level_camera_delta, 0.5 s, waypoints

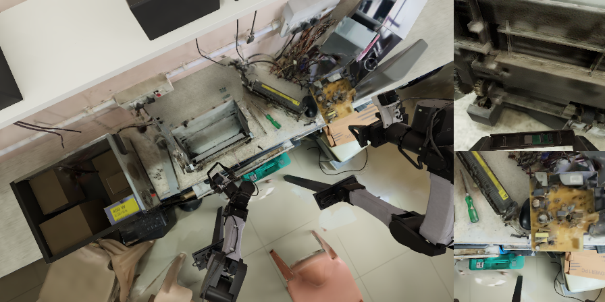R 435 633 122, -20 86 47, 91 -2 42, 92. L -51 889 -40, -61 38 69, 73 -6 68, 64. Camera 959, 0 100 5, 100 0 0

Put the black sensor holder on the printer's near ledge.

R500500500 L567460519497523502496
